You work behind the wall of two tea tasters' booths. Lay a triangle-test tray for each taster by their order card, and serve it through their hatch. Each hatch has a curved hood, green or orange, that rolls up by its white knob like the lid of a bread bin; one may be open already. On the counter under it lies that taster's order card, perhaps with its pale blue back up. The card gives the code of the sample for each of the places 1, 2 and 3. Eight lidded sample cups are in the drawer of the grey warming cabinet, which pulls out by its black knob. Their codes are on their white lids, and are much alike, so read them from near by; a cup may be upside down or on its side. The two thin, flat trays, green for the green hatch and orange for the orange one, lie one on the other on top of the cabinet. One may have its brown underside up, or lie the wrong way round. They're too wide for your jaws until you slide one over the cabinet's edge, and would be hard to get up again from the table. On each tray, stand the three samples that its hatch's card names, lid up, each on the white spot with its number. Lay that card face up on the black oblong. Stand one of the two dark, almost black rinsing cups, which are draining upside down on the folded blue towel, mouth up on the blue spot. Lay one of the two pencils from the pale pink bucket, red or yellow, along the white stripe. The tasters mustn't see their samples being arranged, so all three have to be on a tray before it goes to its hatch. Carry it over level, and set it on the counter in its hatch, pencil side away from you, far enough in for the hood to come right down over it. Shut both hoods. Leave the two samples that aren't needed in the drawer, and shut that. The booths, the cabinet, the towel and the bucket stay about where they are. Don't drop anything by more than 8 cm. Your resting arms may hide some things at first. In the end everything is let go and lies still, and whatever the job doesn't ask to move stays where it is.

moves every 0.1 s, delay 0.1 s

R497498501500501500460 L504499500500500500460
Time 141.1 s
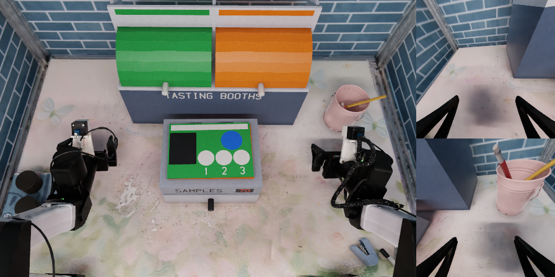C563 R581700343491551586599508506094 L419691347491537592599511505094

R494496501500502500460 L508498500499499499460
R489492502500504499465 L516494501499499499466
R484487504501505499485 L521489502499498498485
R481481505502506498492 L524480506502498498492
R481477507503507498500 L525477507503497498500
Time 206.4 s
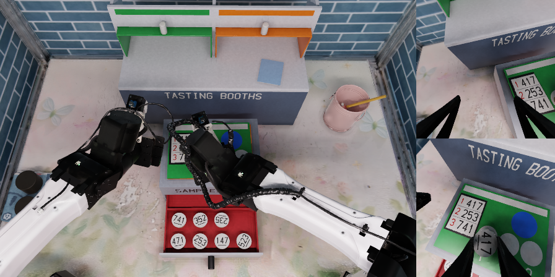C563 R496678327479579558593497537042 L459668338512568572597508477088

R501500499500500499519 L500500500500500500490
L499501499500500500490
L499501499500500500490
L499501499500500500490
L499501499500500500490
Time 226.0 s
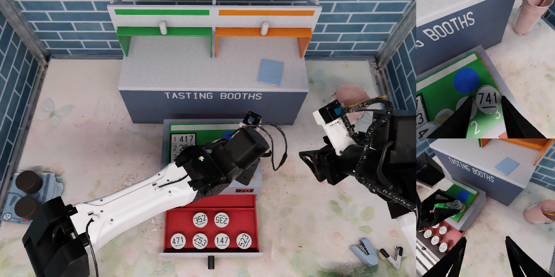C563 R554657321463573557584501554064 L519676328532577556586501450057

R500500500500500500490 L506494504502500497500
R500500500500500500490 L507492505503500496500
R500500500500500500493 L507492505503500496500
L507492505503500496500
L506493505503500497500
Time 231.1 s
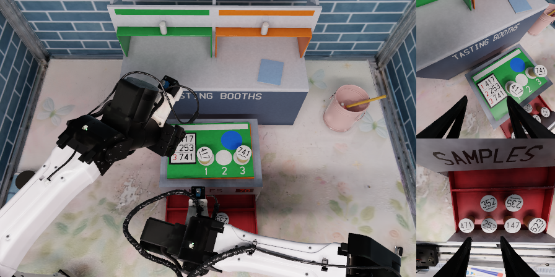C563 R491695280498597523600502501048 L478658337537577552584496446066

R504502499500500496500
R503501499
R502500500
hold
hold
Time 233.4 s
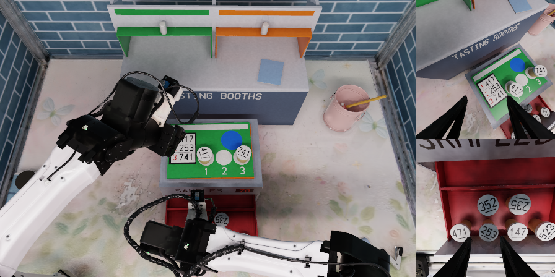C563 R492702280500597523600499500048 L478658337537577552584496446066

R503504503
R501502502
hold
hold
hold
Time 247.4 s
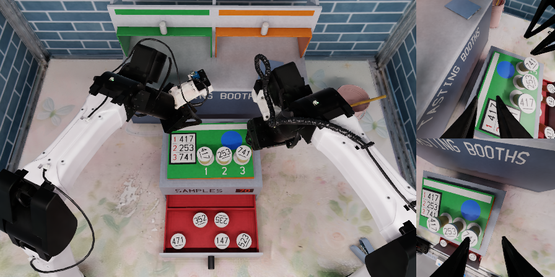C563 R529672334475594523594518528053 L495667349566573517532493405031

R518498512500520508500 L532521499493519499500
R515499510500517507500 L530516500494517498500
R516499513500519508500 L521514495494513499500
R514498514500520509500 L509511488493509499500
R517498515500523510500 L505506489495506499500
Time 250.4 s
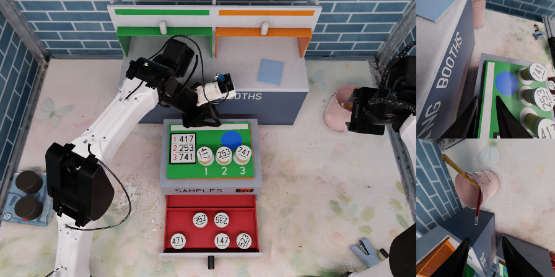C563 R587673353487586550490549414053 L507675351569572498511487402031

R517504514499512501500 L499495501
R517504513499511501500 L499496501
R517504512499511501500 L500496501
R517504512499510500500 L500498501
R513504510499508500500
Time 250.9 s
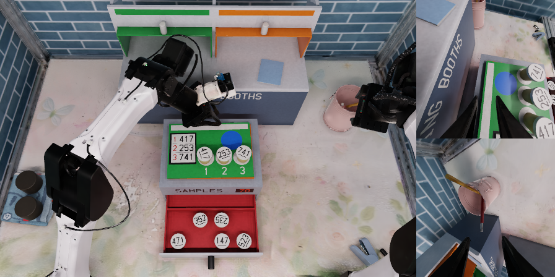C563 R591673355490585551479548415053 L507674351569572499511487401031

R510505509499506499500
R508505508499504498500
R508505508499504498500
R508505508499503498500
R507505508499503498500
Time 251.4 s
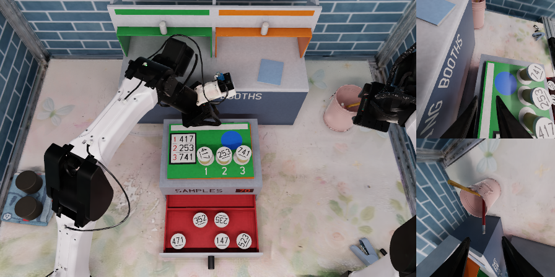C563 R592673355491585551475548416053 L507674351569572499511487401031

R506504506499502498500
R504502504
R503499502
R502499502
R500499501
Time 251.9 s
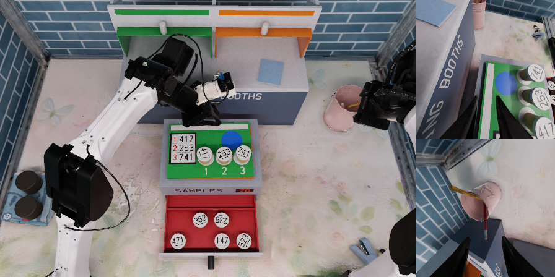C563 R594675357494586550474547416053 L507673351569572499511488401031

hold
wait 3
R500501500500500500474
R500500500500500500474
R500501500500500500486
hold
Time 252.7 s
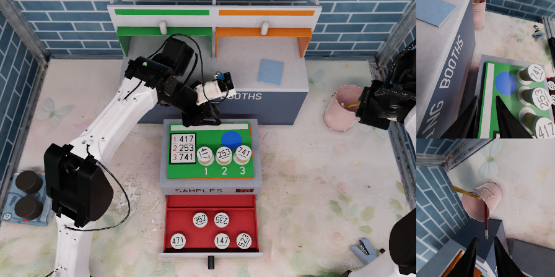C563 R594674357494586551474548416028 L507673351569572499511488401031

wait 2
R499503503 L500502501
R499505506501501500500 L500503501
R497511510 L500508501500500499500
R496514512 L500512501
R496515510501500500500 L499514500
R491517507 L499514498
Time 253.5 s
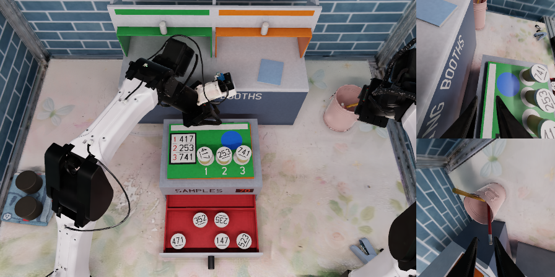C563 R595676360495585553473549417028 L507675352570572500511489401031

R489516504 L499513498
R488514503498500500500 L499514497
R491511501 L499509497
R492511500 L499504496
R492509500 L499502496
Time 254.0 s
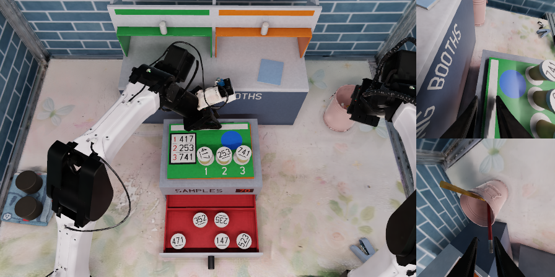C563 R593680363495585553473550417028 L507680352569572499511488401031

R490510501 L498503494499501500500
R488511501 L498504494
R490511499 L498505494
R493510498 L498504495
R496509496 L498503495
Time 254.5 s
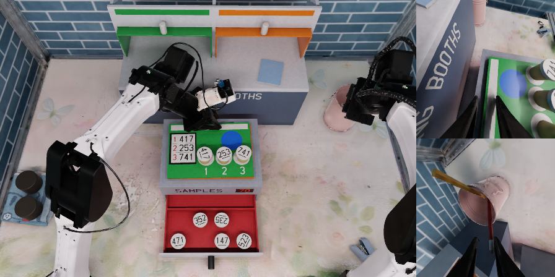C563 R590681364495585553473550418028 L507680351569572500511488401031

R496509496 L498502496
R496509496497499500500 L498502495
R496509496497499500500 L499501496
R497508496 L500500497
R497506496
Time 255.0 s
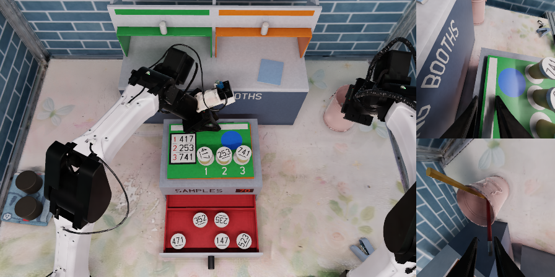C563 R590682364495585552473549417028 L507681351569572499511488401031

R499503498
hold
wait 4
L500502496
L500504494
L499504489
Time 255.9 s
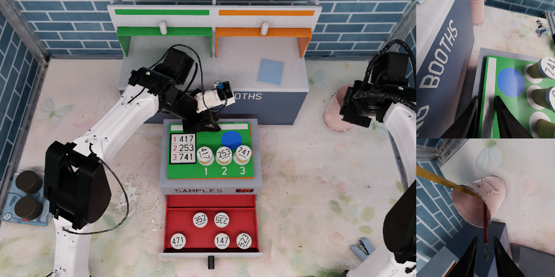C563 R589683363495586551473548417028 L506681350570572499511488401030

L499503487
L500503485
L501503483
L502504482
L503503482
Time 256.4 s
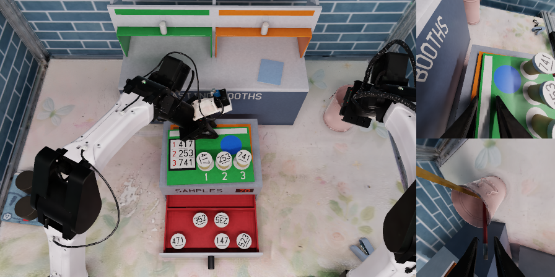C563 R589683363495586551473548416028 L505680344570571499510488401030

L503503482
L502503483
L502504483
L501503484
L501503491
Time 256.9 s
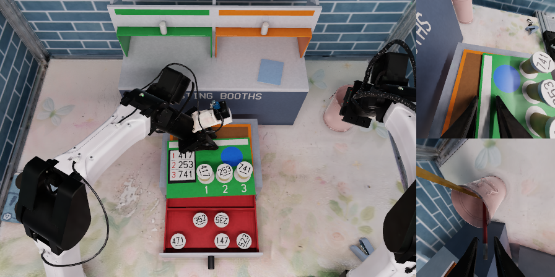C563 R589683363495586551473548416028 L505680336571571498509488401030

L502503497499498502500
L502501502499498502500
L501498502500498502500
L501492503
L501486503
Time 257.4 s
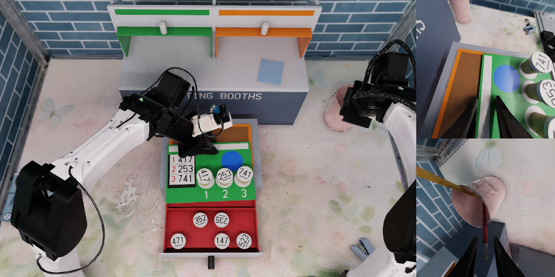C563 R589683363495586551473548416028 L505680334571571497509487401030

L502476508
L502470514
L501479512
L499498507497498503500
L497518501493498505500
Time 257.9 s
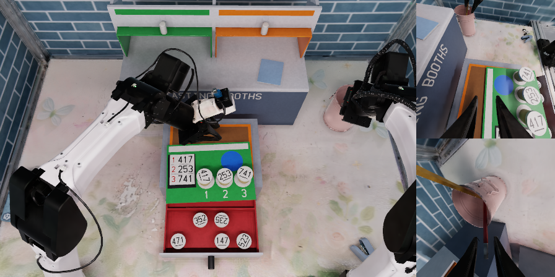C563 R589683363495586551473548416028 L506666337573569501509492401030

L498521501494498505500
L499519503495498504500
L499517504496498504500
L499515504497499504500
L499509504498499503500
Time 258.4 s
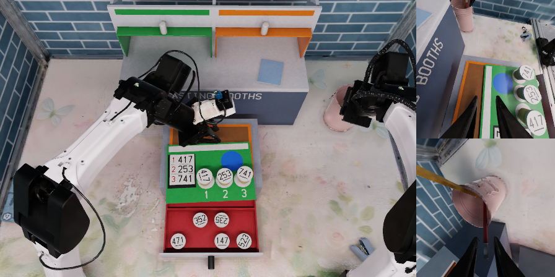C563 R589683363495586551473548416028 L506670336571571498509488401030

L500501503
L500495503
L500495502
L500496501
L500497500
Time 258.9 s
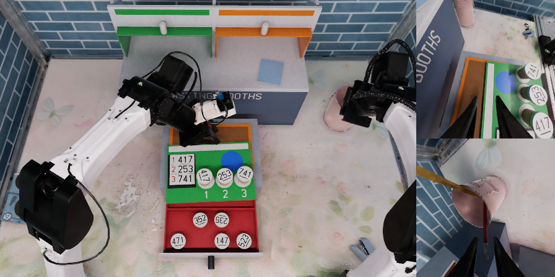C563 R589683363495586551473548416028 L506672337569572497510487401030

L500498500
L500498500
hold
L500498500
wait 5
R500500500500500500492 L500499500500500500540
R500499500500500500492 L500499500500500500540
R500499500500500500485 L500499500500500500524
R500500500500500500487
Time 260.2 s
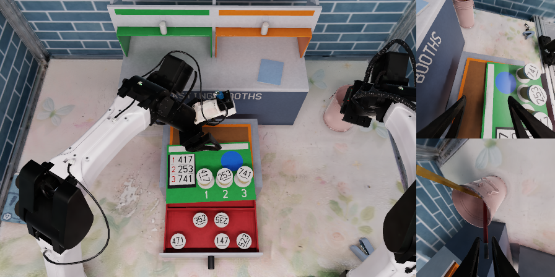C563 R589683363495586551473548417018 L506672337569572498510487401070

R500501499500500500489
R500501499500500500493
R500501499500500500494
R500501499500500500495
R500501499500500500495
L496499500501498500500
L492497500501495499500
R498498497499500500494 L482495499502491500500
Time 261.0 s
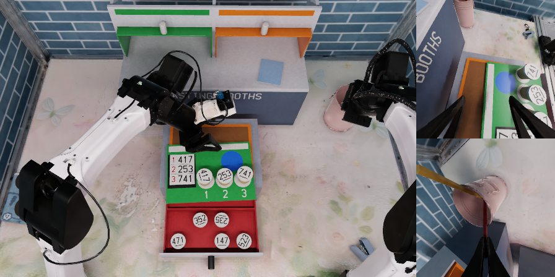C563 R589683364495586551473548417007 L506672337569572498511487401073

R496495494498500501494 L473492499503487500500
R493487490497500501494 L466489498504484500500
R490480485496501501494 L463488498504483500500
R487470482495501501494 L462491496504483500500
R486461481496501501494 L461494495504483500500
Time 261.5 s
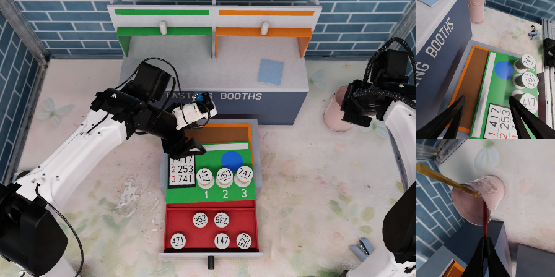C563 R588682362494587548474546415007 L494669334568573509526488404073

R488451480497501501494 L461499494503483500500
R489446478497501501494 L462500494503483500500
R492457479497502501494 L473501498503487500500
R493458478495502500494 L475503498503488500500
R494458477493502501494 L475505498503489500500
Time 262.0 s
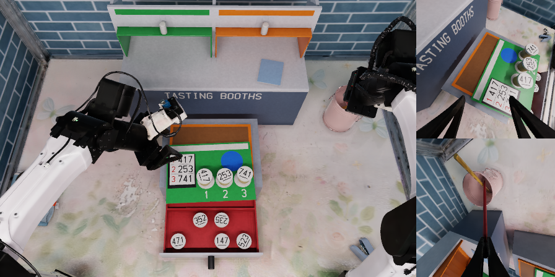C563 R584667359494589546474543413007 L479667330564573523544490411073

R495456479494501501494 L473507496502489500500
R493461485495497500494 L468506495503487500500
R490471487495492499494 L465507493504486500500
R490478492497491499494 L460510491503484500500
R490481494499492499494 L459511490503483500500
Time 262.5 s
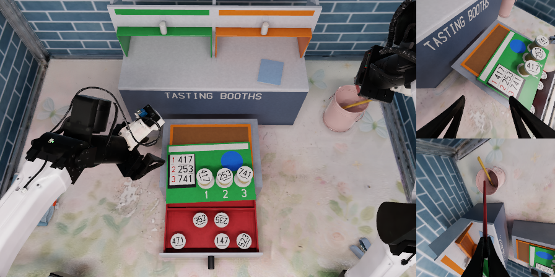C563 R582647357494588548477545414007 L467669326560573534557491419073

R487485493500486498494 L460512491503484500500
R482487494501480497494 L460513490503484501500
R478490494501475496494 L460513490503484501500
R476492494501473496494 L460514490503484501500
R476492497504472495494 L460514490502485501500
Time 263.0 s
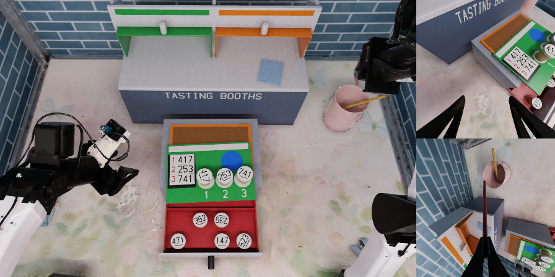C563 R578640356489586549495549413007 L449672321551572547574492433073

R477493499507473495494 L460515489502485501500
R477493500509473495494 L461515489502486501500
R477490501513474495494 L462516486502487502500
R476483499517473496494 L463516486502487502500
R475481496519473496494 L463516484502487501500
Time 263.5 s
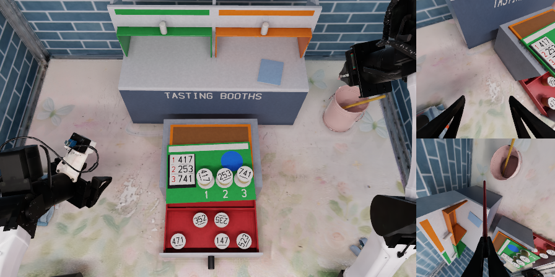C563 R571643356480586546525550417007 L431676316537571560588495452073

R481479498517480497494 L476514488501492500500
R481484499516480497494 L478514488500493500500
R481488499516481498494 L480513489500494500500
R482492497514482498494 L479514488500494500500
R483489497514484499494 L482513489500495500500
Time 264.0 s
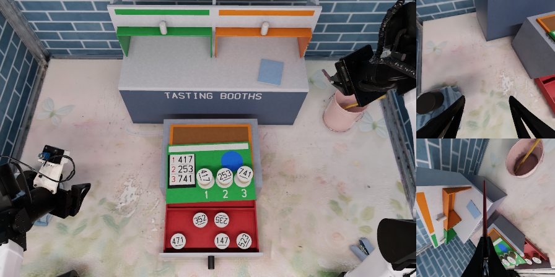C563 R566643354472582550546557432007 L418679312524571567595497468073

R484485499514486499494 L487512491501496500500
R486486498513488500494 L489511492500497499500
R487487498511489500494 L492510494501498499500
R489487498510491501494 L494509496501499499500
R489486498509491501494 L496510496500499499500
